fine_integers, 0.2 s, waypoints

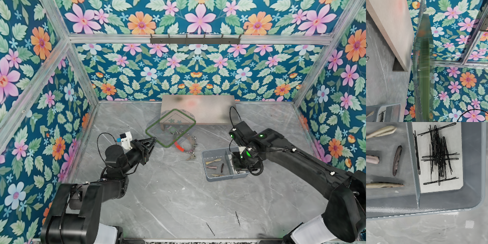R 269 -157 131, 17 1 -98, 3 -100 0, 32. L 358 186 183, 77 -63 -10, 9 -6 99, 11. Camera -117 69 886, 63 0 -78, 0 -100 0
26895,-15747,13086,-31271,-518,-2728,3197,35791,18627,18290,15471,7420,6517,1126

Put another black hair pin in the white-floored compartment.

17932,-15297,11069,-31407,-1803,-737,3348,35796,18628,18312,15456,7423,6536,0
